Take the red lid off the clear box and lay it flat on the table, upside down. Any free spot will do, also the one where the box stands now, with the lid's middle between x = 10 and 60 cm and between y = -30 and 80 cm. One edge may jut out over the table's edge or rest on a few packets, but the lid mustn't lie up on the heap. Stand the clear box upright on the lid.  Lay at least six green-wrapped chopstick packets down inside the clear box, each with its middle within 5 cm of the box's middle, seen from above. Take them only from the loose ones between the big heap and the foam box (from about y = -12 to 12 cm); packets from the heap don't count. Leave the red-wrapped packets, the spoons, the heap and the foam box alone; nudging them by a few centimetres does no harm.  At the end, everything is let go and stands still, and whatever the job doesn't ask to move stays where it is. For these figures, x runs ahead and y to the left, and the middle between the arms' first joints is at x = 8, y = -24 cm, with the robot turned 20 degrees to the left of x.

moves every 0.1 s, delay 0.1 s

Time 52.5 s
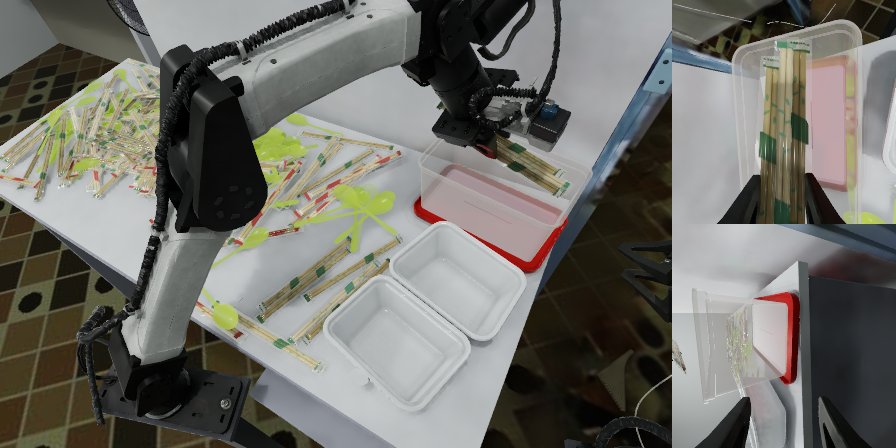C553 R588629323450544574537589473049 L549602355553585505440542432030

L508495504502500496500
L504497503
L501498503
hold
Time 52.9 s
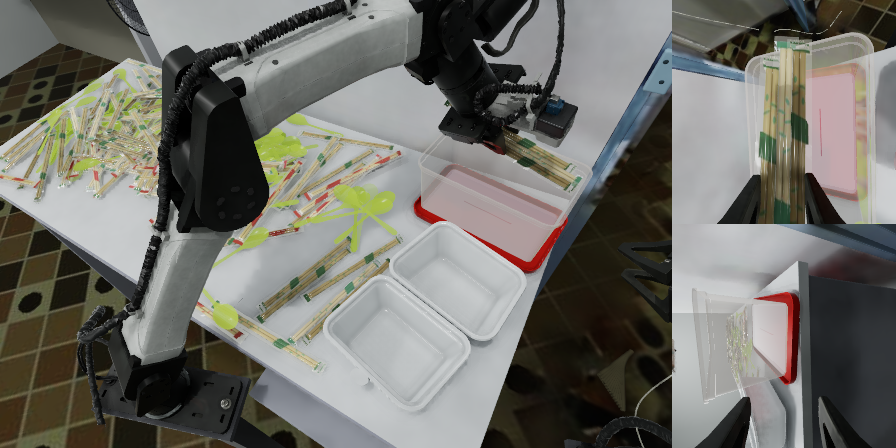C553 R588629323450544574537589473049 L551600356557582505441545433030

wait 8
L500507502499500502500
L501513503498500503500
L503525505495499506500
L503537506493499508500
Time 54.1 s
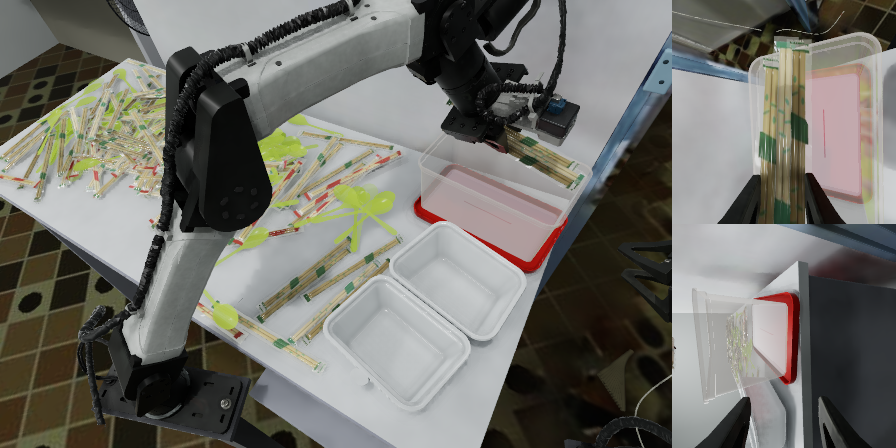C553 R588629323450544574537589473049 L552601357557582505441546433030

L501544505492499510500
L497547502491500510500
L496542501491500508500
L495537502491501505500
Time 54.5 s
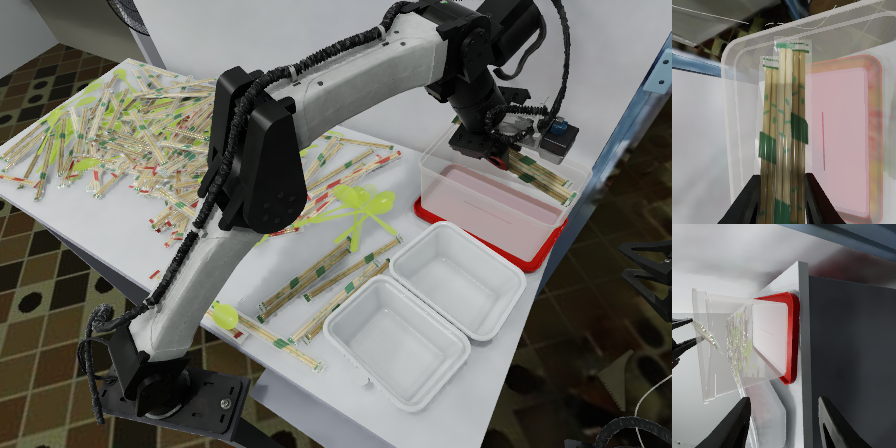C553 R588629323450544574537589473049 L555614359552586501438538431030

L496532504489501501500
L496529506487502498500
L498526506487502496500
L501524504488503495500
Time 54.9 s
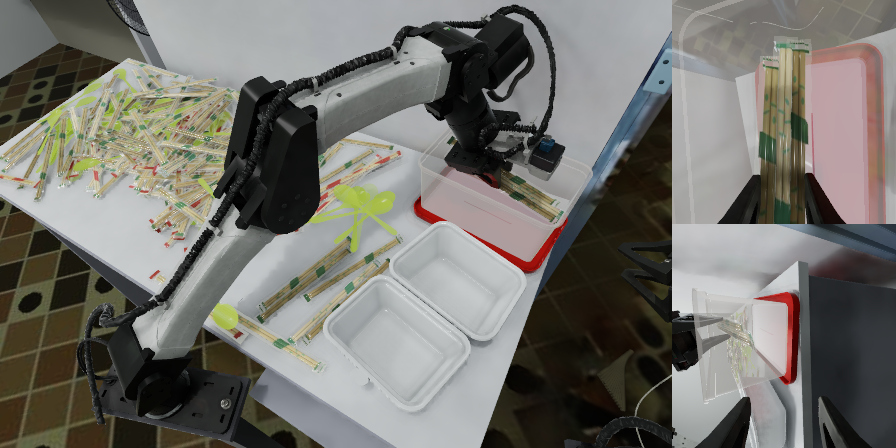C553 R588629323450544574537589473049 L555623359549587495437531429030

L504521501491504496500
L505519498494505497500
L504517497496505498500
L501516497497504499500
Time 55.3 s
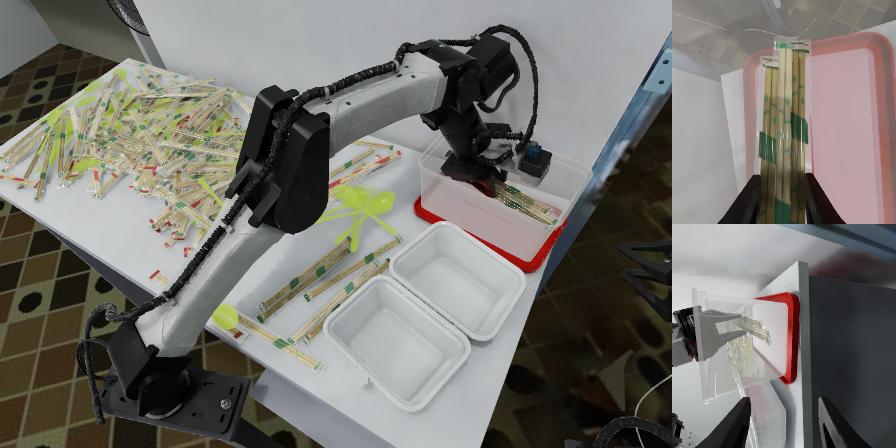C553 R588629323450544574537589473049 L555632361550585486436526428030

L500513498498503499500
L500512498498503500500
L498513497497502500500
L497512496496502501500
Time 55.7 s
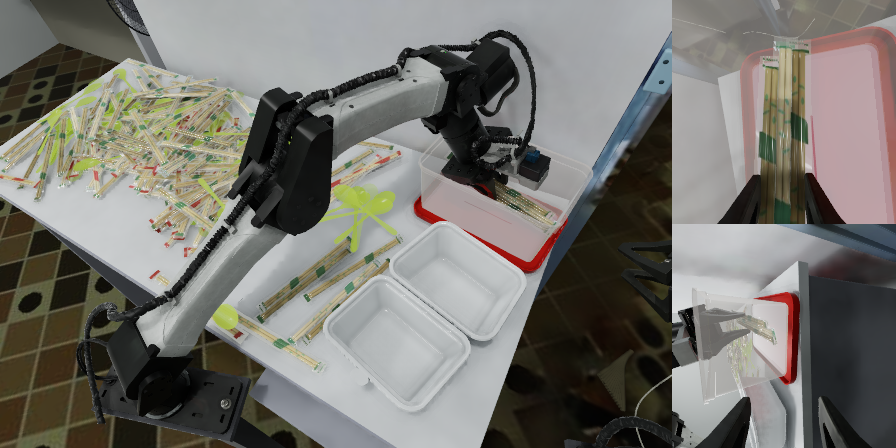C553 R588629323450544574537589473049 L556633361551585486435528430030

L497511496496501501500
L497510496496501501500
L497510496496501501514
L497510496496501501511
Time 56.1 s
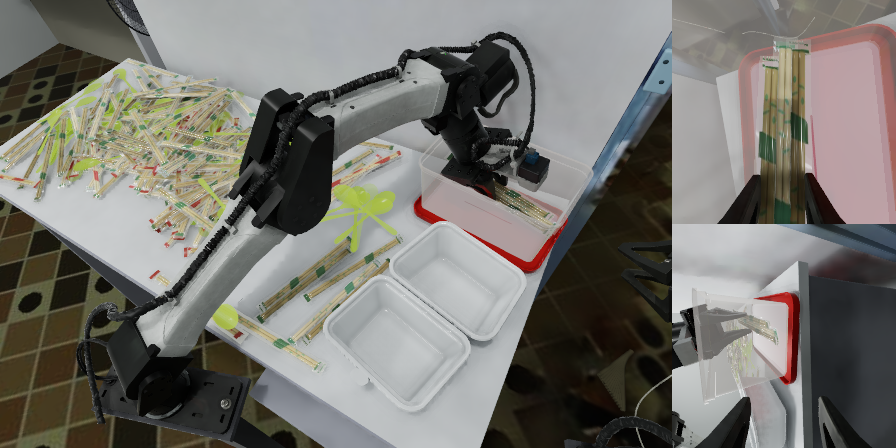C553 R588629323450544574537589473049 L556634361551585486434528430032

L497509496496501501506
L497507498497500501500
L497504499
L496502500
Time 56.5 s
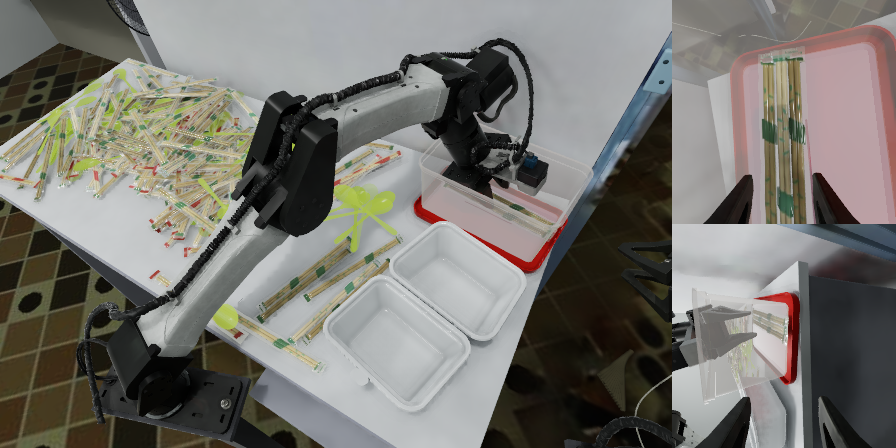C553 R588629323450544574537589473049 L556636360551584483433526430041

L496501500
L497500500
L500496501
L500496501
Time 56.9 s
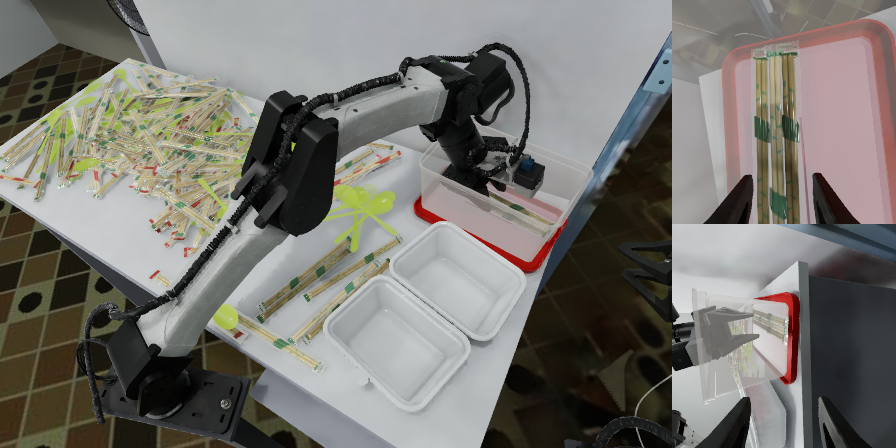C553 R588629323450544574537589473049 L555637359550585482433524429041

L501496501
L501496501
L501496501
L501496501
L501496501
L501496501
L501496501
L501496501
L500496501
L501496501
L501496501
L500496501
L500498500
hold
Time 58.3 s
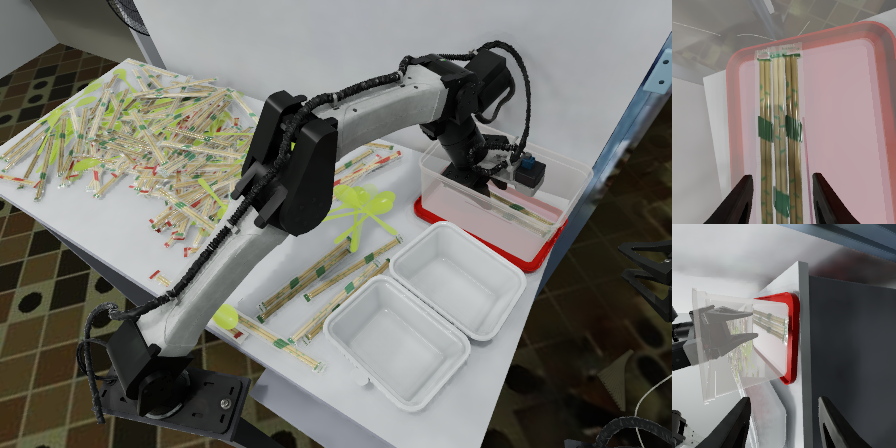C553 R588629323450544574537589473049 L555637360551584482434525430041

hold
L499493500
L499487500500499499500
L499473499503497499500
L498461497505495500500
L494448494510494502500
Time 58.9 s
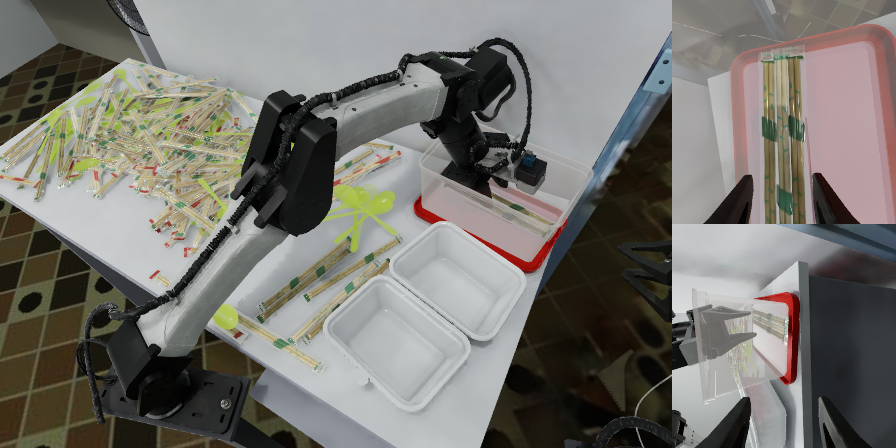C553 R588629323450544574537589473049 L556635360551584483434526429041

L492439492515494505500
L489437488514495503500
L489439484511495501500
L483441484508494498500
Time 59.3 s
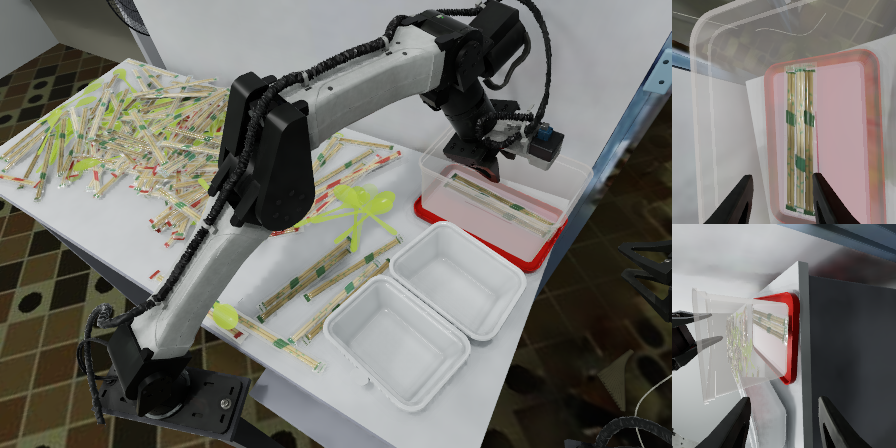C553 R588629323450544574537589473049 L554617359553585495437535430041

L478442486506492497500
L464463486501483496493
L454482486497474494493
L443501487493466494500
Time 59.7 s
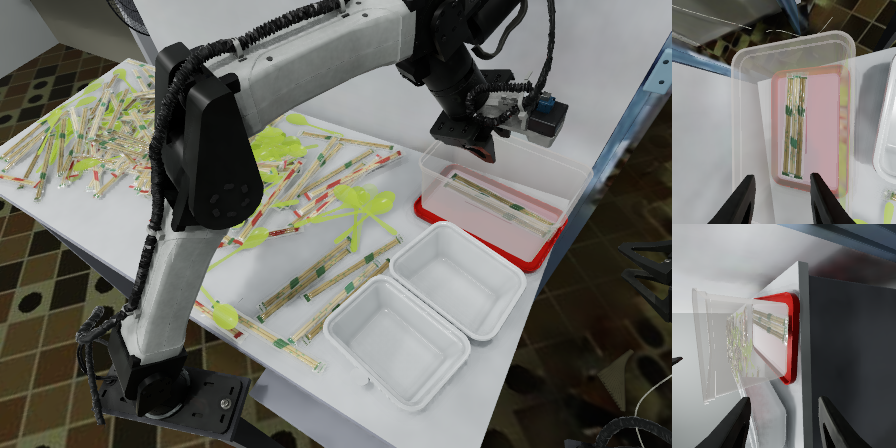C553 R588629323450544574537589473049 L545602352554584501444536426037

L447504496494462490500
L448503504495458488500
L447504506495456487500
L447503504494456487500
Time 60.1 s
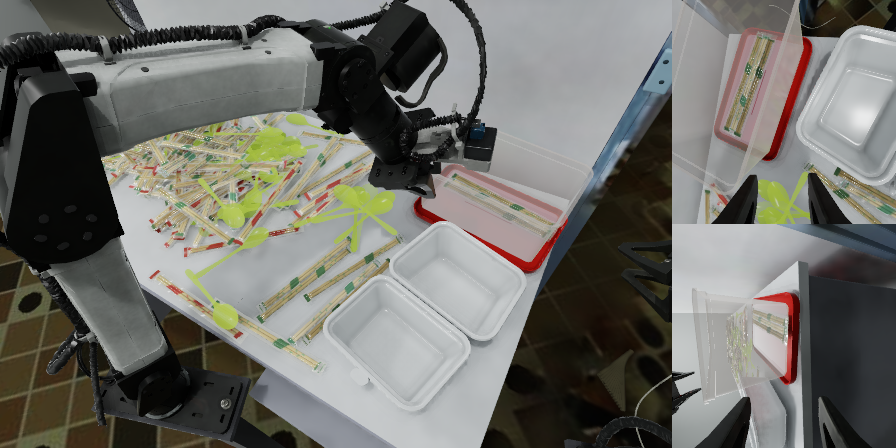C553 R588629323450544574537589473049 L522608344552585508472525407035

L446504502494456488500
L444505502493456488500
L442508501493456489500
L440511500492456490500
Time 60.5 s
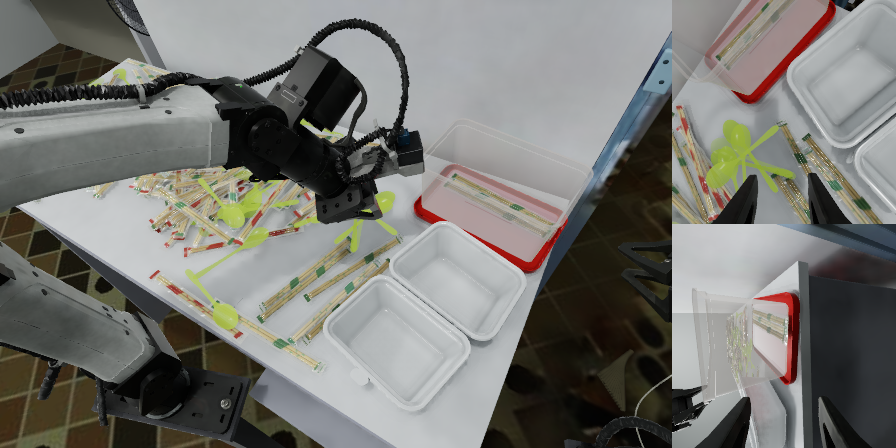C553 R588629323450544574537589473049 L502612340552583520514515402035

L439513498492457491500
L447521497493463492500
L454528496494468494500
L468540495497478496500
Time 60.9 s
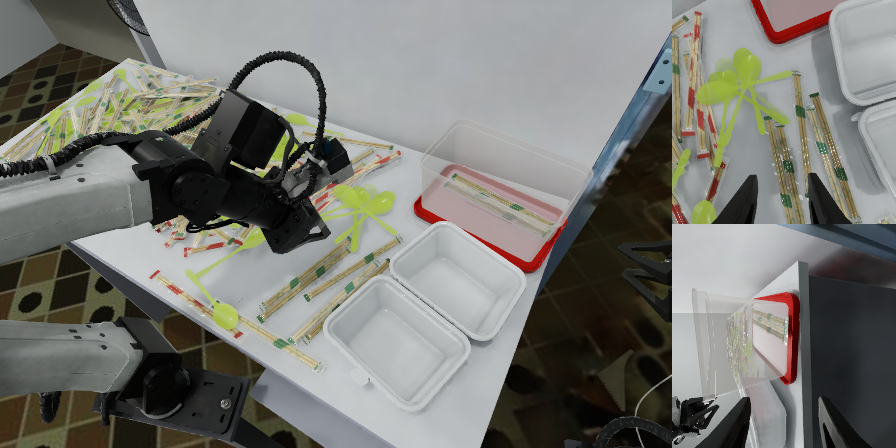C553 R588629323450544574537589473049 L482617336548583530550502414035

L478546495500485497500
L487545497504491497500
L493539501507493497500
L499523508509495496500
